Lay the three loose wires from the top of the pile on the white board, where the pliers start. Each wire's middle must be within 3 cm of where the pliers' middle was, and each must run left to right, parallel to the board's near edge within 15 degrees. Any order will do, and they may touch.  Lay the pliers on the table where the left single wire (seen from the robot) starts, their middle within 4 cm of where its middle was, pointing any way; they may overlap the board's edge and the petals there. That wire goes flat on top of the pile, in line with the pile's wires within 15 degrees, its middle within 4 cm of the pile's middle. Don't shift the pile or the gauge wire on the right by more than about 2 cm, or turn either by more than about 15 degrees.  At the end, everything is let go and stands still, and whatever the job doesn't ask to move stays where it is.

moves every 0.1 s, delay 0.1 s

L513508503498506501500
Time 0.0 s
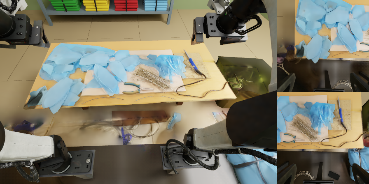C554 R556564350492589545600505508094 L420563340497587549600499509094

L525516505497513503500
L527518506497514503500
L529518507498515505493
L529515509499516506493
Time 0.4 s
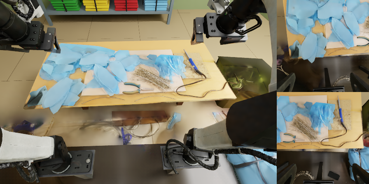C554 R556564350492589545600505508094 L428570341503590544600499496091

L526513508500515506500
L527514509500516506500
L528517510499517506500
L526516509499515506500
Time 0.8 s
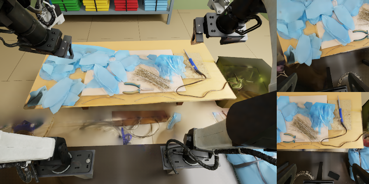C554 R556564350492589545600505508094 L438575342507591541598503478088

L527519510498516506493
L529521511497517506493
L526518510498515505500
L528520510498516505500
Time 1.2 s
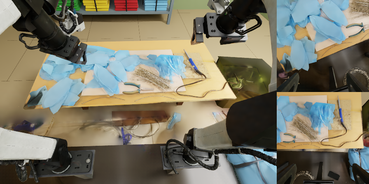C554 R556564350492589545600505508094 L448581345510593536592505461081

L530521510498517506500
L527519509498516505500
L529521509497517506493
L530522509497518506493
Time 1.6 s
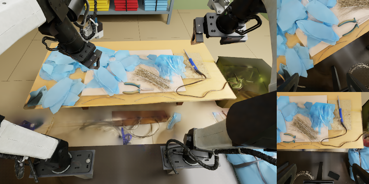C554 R556564350492589545600505508094 L457587347511594531585507447078

L528519508498516505500
L529520509497517505500
L530520509498518505500
L528517508498517505500
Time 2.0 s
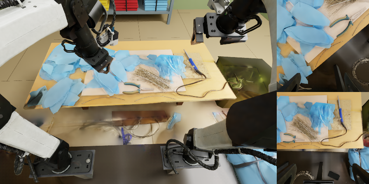C554 R556564350492589545600505508094 L466594348512596524574507433075

L532516510499518504493
L533514512499519504493
L530510512500517503500
L533512512499518504500
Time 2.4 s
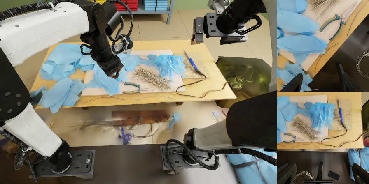C554 R556564350492589545600505508094 L476601350511598517561507421069

L534514511499519504500
L531512509499517503500
L531515507498518504493
L533516508497519504493
